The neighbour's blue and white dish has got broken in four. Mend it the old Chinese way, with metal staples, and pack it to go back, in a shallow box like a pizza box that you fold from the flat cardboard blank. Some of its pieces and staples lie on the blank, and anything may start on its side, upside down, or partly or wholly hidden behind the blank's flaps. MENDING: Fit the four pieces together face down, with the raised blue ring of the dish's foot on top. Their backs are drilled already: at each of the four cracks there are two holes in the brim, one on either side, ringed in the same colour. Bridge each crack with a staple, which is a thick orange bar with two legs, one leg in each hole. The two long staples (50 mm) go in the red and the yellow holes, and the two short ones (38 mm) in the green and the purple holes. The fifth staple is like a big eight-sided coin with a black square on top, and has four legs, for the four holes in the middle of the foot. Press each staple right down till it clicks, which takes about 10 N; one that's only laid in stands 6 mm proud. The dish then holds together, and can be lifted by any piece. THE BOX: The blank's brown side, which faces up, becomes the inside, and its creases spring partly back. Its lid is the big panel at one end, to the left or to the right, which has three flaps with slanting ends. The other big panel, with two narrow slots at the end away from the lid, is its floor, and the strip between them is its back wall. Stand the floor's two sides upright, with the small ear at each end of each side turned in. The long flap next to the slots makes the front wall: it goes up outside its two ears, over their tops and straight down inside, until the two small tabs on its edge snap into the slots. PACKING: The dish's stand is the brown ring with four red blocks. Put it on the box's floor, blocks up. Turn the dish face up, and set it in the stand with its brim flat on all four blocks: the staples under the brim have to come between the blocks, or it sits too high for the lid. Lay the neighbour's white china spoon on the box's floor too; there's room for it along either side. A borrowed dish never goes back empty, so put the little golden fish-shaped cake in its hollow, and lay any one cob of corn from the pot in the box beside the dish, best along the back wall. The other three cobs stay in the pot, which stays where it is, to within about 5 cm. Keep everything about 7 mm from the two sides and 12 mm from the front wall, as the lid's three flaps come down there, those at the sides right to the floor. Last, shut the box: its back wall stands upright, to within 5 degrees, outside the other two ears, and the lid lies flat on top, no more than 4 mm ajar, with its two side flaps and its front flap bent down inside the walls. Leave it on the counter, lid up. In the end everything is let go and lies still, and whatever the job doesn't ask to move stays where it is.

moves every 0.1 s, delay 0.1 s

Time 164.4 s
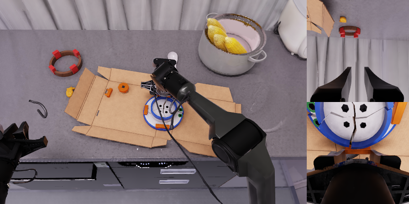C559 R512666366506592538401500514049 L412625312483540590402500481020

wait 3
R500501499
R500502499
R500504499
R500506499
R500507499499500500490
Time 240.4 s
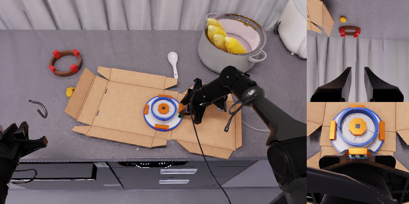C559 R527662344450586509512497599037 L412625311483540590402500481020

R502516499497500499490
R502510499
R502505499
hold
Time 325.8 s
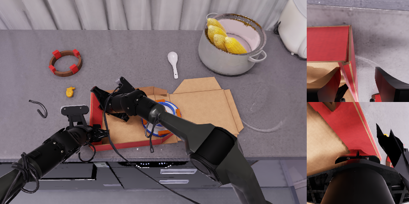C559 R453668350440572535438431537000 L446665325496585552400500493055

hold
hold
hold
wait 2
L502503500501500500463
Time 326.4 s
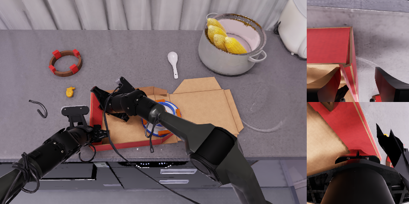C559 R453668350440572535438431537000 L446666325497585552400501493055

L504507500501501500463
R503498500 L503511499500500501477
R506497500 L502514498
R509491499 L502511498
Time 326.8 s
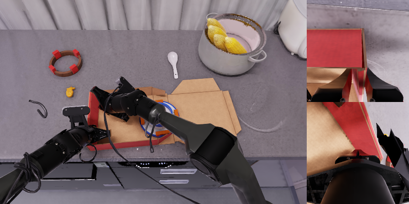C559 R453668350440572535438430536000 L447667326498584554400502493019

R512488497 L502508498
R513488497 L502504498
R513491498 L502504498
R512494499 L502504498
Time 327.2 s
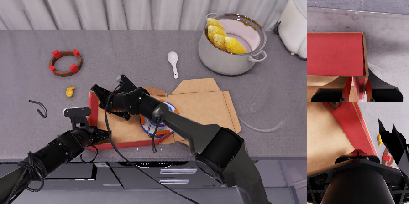C559 R455662349439571535438429534000 L447668326497584553400501492019

R510496499 L502504498
R509497499 L501503498
R508497500 L501503498
R509497500 L501502498
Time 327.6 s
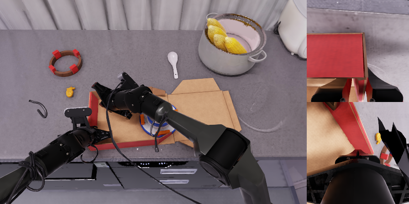C559 R456659348439571535438429534000 L447669326497584553400500493019

R508500500497501499500 L501502498
R507502501 L501501498
R506504502 L501501498
R505503502 L500501499
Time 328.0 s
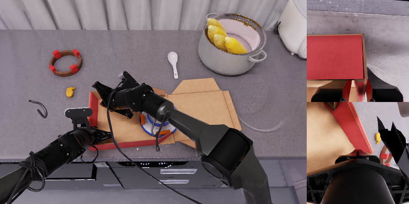C559 R457658348439572534437430534000 L447669326497585553400500494019

R504503502
R503503502
R502502501
R502502500
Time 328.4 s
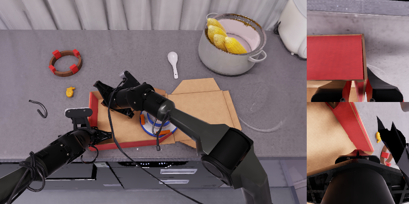C559 R458658349440572534437430535000 L447669325497585553400500494019

R501502499
hold
hold
hold
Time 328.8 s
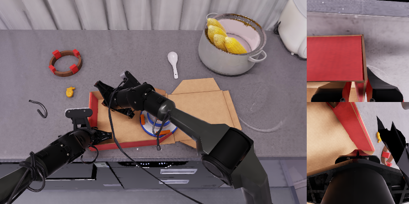C559 R458658349440572534438431536000 L447669325497585553400500494019

L500500500500500500481
L500499500500500500481
L500499501500501500492
L500499501500501501493
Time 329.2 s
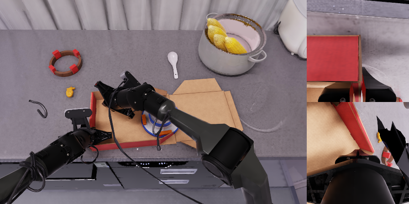C559 R458659349440572534437431536000 L447670325497585553400501492008

L500499501500502501493
L500499501500502501493
hold
hold
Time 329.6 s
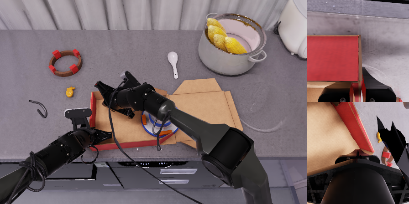C559 R458659349440572534437431536000 L447670325497585553400501492008

hold
hold
hold
hold
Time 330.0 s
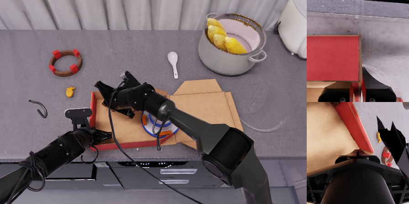C559 R458659349440572534437431536000 L447670325497585552400501493008

hold
hold
hold
R504488510506500500539 L500499500501500500523
R509476521511500500539 L500499500501499500523
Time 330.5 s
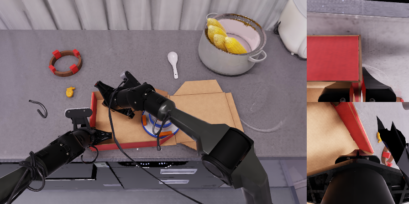C559 R458658349440572534438431536010 L447670325497585552400500494013

R524466539519500496529 L500498499501499499517
R537459554526500493509 L500494500501498498500
R550461562529500488500 L500483493501497498500
R558466563529500484500 L500472486501497498500
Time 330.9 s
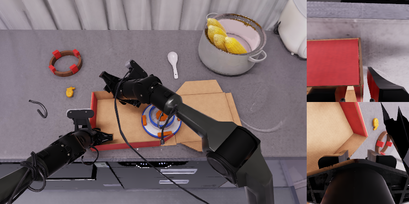C559 R468649362444568547433429522039 L448670324497586552400498497030

R564475558527500480500 L508444502506497495500
R567481555526500477500 L516420523511498491500
R570489550523499474500 L516419549510502492500
R573498545521499472500 L511429564506505495500
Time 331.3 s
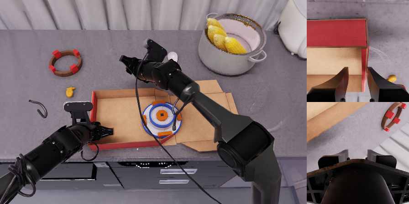C559 R486644377456565562421439507039 L452655327500583556400502498030

R574509538516498470500 L500451573501509498500
R573514533513498470500 L493467575498512500500
R567519526510497471500 L486478575499515500500
R561520521507496473500 L482482575501517499500
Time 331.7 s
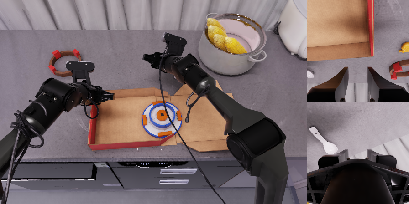C559 R512649390476566571405468498039 L452642353508585552401501514030

R551522515505496476500 L475485573505519497500
R545522512503496479500 L470486571507520495500
R535523507501496482500 L465489565510520494500
R528524505499496485500 L462490559512520494500
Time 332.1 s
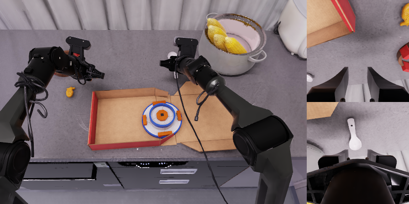C559 R528655393488568572401488495039 L442648377521586547408501538030

R520522503499497488500 L462490548514518493500
R515521502498497491500 L463487541516516493500
R510516502499498493500 L466484532516513492500
R507512502500498495500 L469481526516511492500
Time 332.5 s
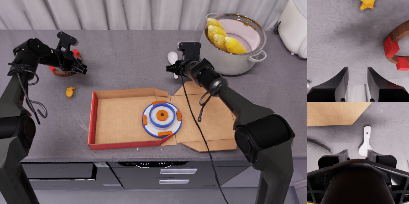C559 R532660392492571570400496493039 L429657390533582547417501556030

R505508503500498496500 L474480518514509492500
R504506503500498496500 L480479513513507492500
R504505503500499496500 L487477507511504491500
R503505503 L491477503508502491500
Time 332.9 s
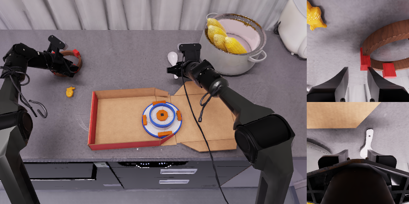C559 R533661392492571570400497492039 L420663396541577549425498566030

R503505503 L495478501505500492500
R503504503 L497476500504498492500
R502501502 L501463501506497492500
R501499502 L504455502507497493500
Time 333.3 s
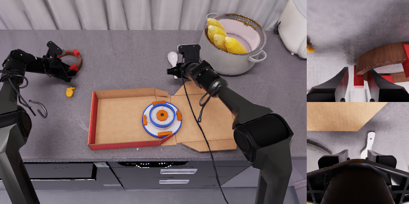C559 R533663392493572569400500491039 L416670395544577547428499569030

R501498502 L505454502507497493500
R501498501 L505454502507497493500
L505454502507497493500
L505454502507497493500
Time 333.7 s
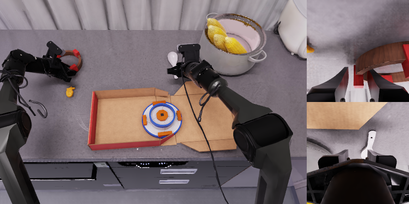C559 R533662393494571570400500491039 L416670396544576547428499569030

L504457501506497494500
L502465501505498495500
L501478501503499497500
L500491500
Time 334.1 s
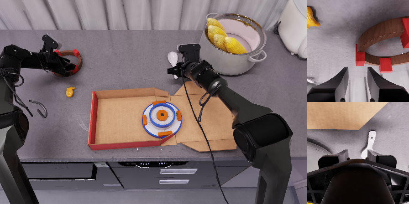C559 R534662393494571570400500491039 L418660396547572551427499568030

hold
hold
hold
hold
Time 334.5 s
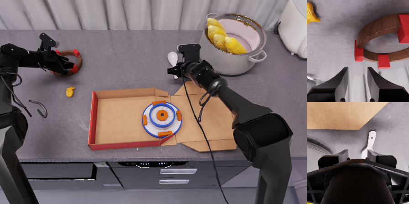C559 R534662393494571570400500491039 L417659396547571552426500567030

hold
R491488511504500502500
R482476523508500503500
R475486526506500503500
R472501521502499501500
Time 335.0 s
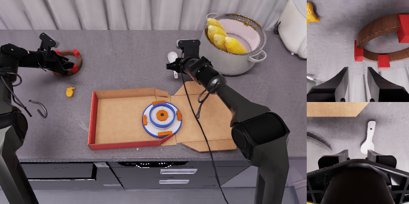C559 R531657399493567574400498493039 L417659396547571552426500567030

R476510511
R484518503497498499500
R491518500497499499500
R493516499
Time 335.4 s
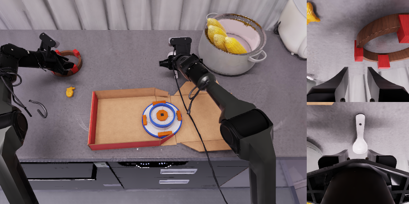C559 R526663402493569572400499492039 L417659396547571552426500567030

R494513499499499499500
R494510499
R494508499500498499500
R494506499
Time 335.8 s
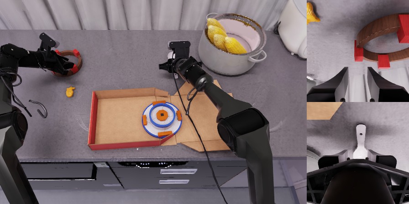C559 R526667402495570571400499493039 L417659396547571552426500567030

R494507499499498500500
R494507499
R494507499
R493503499
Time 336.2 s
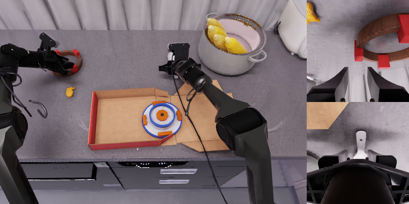C559 R526671402495572570400500493039 L417659396547571552426500567030

R493500499
R494499499
R494499499
R494499499
R494499499
R495499498
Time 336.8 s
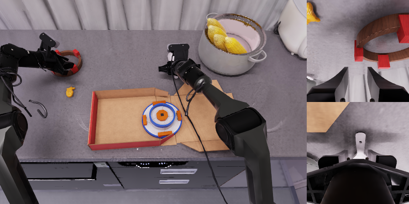C559 R526671402494571570400499493039 L417659396547571552426500567030

R497499499
hold
hold
hold
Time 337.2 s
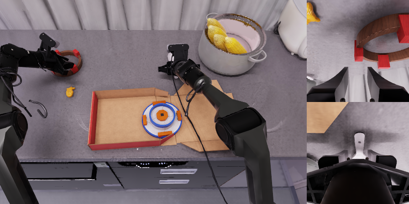C559 R525671402494571570400499492039 L417659396547571552426500567030

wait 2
R500499499500500500461
R500499499500500500461
R500499500500500500476
R501499500500500500487
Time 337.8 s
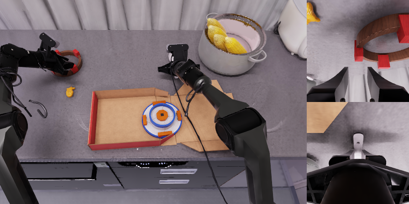C559 R525671402494571570400499492014 L417659396547571552426500567030

R501499500500500500487
R500499500500500500487
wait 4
R500493500
R500485500
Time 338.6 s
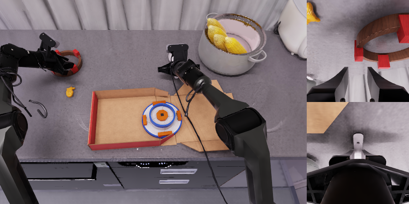C559 R525671402494571570400500491014 L417659396547571552426500567030

R489474493499495498490
R478463486499490496490
R461458473498481493490
R448458462497475492490
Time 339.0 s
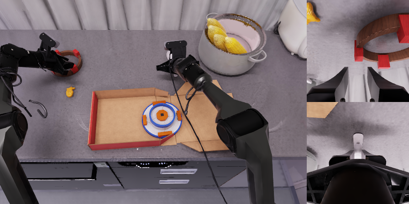C559 R520662398490573568402503482014 L417659396547571552426500567030

R441464453496470492490
R441469449495467492490
R443477444495465492490
R446481441494464493490
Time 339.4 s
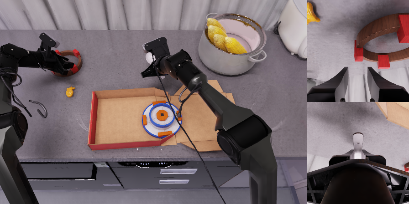C559 R503652384476577559413509452014 L417659396547571552426500567030

R449487436494463494490
R452491432493463495490
R456496430493463496490
R461502428492463496490
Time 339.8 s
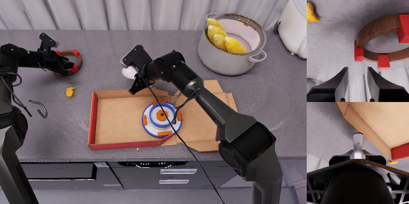C559 R487645364461582542440512421014 L417659396547571552426500567030

R468507429491465496490
R473509432491468497490
R478509438491472499490
R482509442491475500490
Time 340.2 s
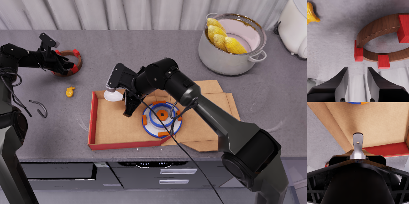C559 R476644341452585519479510403014 L417659396547571552426500567030

R486509449491478500490
R488509454491481500490
R490509462491485500490
R492509467491488500490
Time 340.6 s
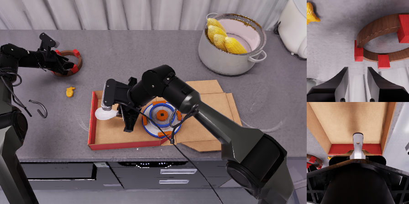C559 R473643329449586507500508400014 L417659396547571552426500567030

R494509475491492500490
R496510480491494500490
R496511484491497500490
R497512486491498499490
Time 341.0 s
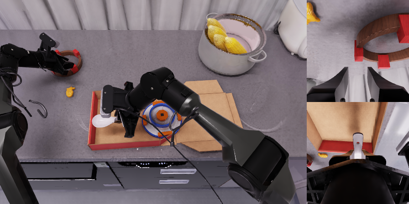C559 R473642325448586503506508400014 L417659396547571552426500567030

R497523488491499499490
R496535489491499499490
R496548490492499500490
R494555492492499501490
